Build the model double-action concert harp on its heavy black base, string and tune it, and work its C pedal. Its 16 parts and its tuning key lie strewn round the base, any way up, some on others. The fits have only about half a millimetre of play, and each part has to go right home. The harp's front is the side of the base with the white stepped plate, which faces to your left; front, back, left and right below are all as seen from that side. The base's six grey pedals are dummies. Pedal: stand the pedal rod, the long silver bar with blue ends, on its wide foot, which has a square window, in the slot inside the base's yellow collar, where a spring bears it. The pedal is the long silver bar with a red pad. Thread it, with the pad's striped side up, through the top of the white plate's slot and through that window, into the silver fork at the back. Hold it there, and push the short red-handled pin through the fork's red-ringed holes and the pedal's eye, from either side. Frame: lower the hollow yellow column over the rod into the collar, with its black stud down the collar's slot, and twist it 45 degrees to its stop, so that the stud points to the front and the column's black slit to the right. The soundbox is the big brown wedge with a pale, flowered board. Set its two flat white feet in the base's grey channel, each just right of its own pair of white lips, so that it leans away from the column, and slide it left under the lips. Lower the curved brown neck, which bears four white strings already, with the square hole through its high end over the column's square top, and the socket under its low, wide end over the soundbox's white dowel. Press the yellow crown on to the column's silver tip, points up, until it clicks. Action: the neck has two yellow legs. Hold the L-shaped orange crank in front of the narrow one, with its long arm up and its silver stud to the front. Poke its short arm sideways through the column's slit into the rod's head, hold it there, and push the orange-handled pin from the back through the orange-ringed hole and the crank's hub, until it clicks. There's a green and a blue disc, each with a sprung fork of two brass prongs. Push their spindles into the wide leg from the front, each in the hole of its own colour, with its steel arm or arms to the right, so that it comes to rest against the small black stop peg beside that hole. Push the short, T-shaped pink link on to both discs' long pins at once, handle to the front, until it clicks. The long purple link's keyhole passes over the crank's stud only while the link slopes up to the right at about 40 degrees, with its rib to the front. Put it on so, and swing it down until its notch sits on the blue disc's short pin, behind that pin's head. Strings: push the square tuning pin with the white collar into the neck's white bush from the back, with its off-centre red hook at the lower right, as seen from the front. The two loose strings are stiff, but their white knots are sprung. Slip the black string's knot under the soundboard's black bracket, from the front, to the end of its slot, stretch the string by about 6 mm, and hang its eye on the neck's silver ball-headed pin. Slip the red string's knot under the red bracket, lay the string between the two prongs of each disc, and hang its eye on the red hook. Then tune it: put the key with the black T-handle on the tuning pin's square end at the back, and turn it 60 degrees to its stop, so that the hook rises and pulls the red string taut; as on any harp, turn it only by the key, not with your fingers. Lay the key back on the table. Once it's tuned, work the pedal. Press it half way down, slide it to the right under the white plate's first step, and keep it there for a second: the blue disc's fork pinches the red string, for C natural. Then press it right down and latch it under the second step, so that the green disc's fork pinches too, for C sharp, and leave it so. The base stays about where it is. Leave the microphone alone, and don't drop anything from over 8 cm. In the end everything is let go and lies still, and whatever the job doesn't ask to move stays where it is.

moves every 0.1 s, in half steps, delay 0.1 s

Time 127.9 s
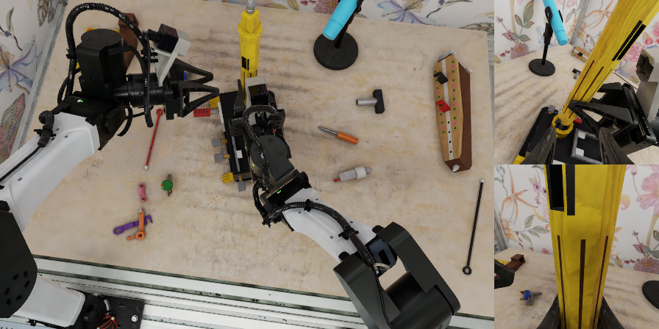C576 R503646329483500598598501517030 L486640322594525522530463412042

R498512500
R498508500
R498504498
hold
